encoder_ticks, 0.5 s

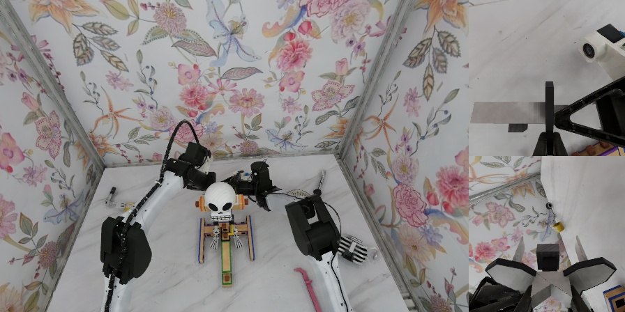R joints 19 139 94 25 -57 93, 515 17 99, 22 96 -19, -36 -10 -93, 29. L joints -25 134 127 -53 8 -12, 508 44 128, 39 -33 -86, -30 -93 22, 8. Camera -60 -28 866, 70 -3 -72, -6 -100 -2
2259,3626,3118,2331,1397,3101,29,1765,3568,3489,1440,2140,1910,8

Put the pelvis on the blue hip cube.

2265,3597,3086,2338,1401,3057,0,1774,3513,3482,1384,2157,1937,20
